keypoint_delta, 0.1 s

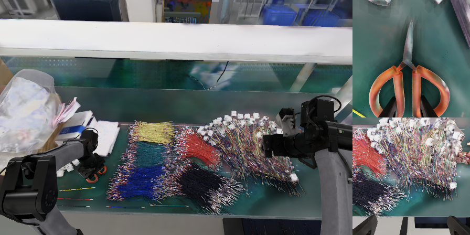R 344 518 339, 2 89 46, 100 -1 -3, 92. L -361 807 389, -10 99 8, 58 -1 81, 30. Camera 820, 1 74 68, 100 -2 0

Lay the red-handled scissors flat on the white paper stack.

R500500500 L499475501496500494500499502
